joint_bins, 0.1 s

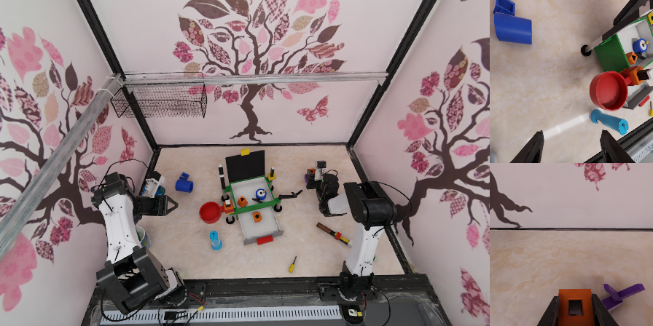R joints 3 117 41 60 -1 0, 487 -282 74, 96 5 -26, 5 -100 0, 33. L joints 30 76 70 -77 38 37, 252 335 205, 40 -46 -79, -24 -89 40, 54. Camera -125 60 888, 64 -1 -77, -3 -100 -1

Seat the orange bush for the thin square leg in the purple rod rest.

128 128 128 129 128 128 0 128 128 128 128 128 128 147
